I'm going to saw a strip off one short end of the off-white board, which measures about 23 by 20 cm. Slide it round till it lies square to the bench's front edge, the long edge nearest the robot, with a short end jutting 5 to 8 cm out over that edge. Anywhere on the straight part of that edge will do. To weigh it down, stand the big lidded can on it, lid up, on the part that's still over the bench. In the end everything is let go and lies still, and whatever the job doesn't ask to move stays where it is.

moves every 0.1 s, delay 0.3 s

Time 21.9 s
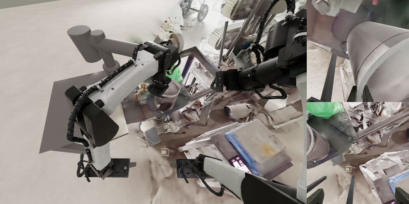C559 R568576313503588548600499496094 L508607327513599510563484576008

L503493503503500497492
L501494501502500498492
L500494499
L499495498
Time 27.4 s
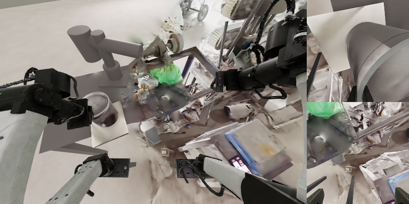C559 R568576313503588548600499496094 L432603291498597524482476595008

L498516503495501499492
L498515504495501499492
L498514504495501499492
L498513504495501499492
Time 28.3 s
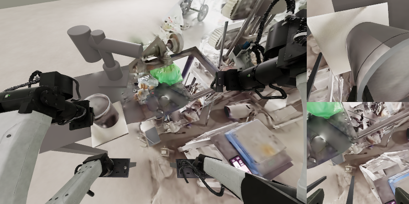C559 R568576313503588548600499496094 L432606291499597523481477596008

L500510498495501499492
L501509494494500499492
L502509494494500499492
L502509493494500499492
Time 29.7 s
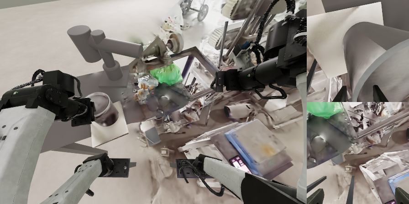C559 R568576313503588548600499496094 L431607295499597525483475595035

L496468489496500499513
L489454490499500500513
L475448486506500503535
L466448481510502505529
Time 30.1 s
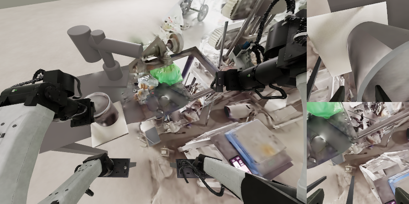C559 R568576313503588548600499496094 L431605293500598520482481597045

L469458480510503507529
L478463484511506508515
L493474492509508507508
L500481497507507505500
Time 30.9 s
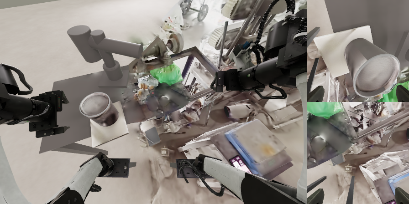C559 R568576313503588548600499496094 L417588287494596529482470594093

L500487500505500503500
L501492499503500502500
L500496499
hold
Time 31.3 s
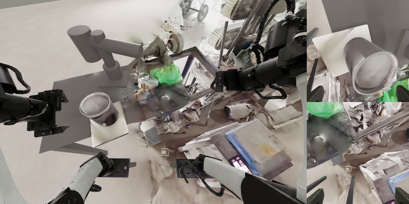C559 R568576313503588548600499496094 L417586287493594532484467593093

hold
hold
hold
hold
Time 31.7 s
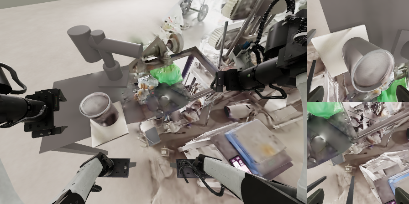C559 R568576313503588548600499496094 L417585286492594533485466593093

hold
hold
hold
hold
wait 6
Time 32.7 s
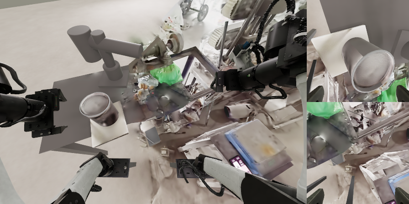C559 R568576313503588548600499496094 L417585287492594533485466593093

hold
hold
hold
hold
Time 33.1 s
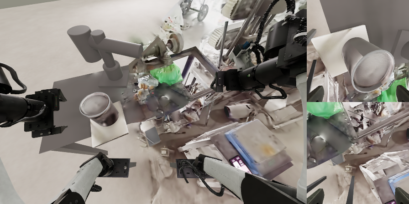C559 R568576313503588548600499496094 L417585287492594533485466593093

hold
hold
hold
hold
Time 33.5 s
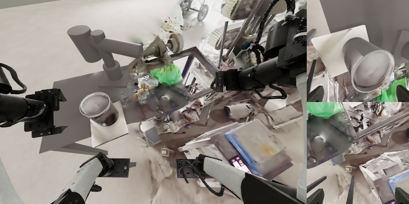C559 R568576313503588548600499496094 L417585287492594533485466593093

done
